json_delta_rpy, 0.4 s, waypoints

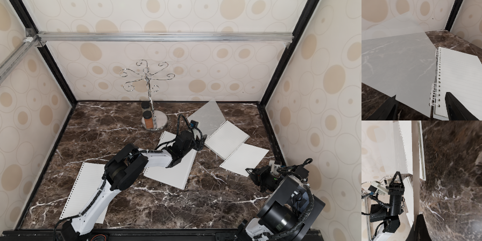R 259 -368 82, 69 53 -49, -42 -25 -87, 0. L 475 -173 51, 76 -58 -31, -56 -82 15, 66. Camera -124 -57 886, 64 -2 -77, -1 -100 1

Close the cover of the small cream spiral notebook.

{"right": {"position": {"x": -62.5, "y": 21.6, "z": 12.7}, "rotation": {"roll": -4.4, "pitch": -3.5, "yaw": 6.5}}, "left": {"position": {"x": -1.8, "y": -3.4, "z": 51.1}, "rotation": {"roll": 1.3, "pitch": -1.4, "yaw": -4.9}, "grip": 0.76}}
